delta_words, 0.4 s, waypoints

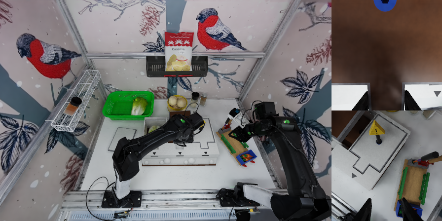R 346 612 369, -30 87 40, 81 1 59, 43. L 94 695 376, 10 95 29, 99 -10 1, 46. Camera 878, 0 76 65, 100 0 0

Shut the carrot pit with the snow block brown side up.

R right 1 down 1 away 1 tipaway 0 close 1 L left 14 down 37 near 7 tipnear 3 tipleft 5 close 46
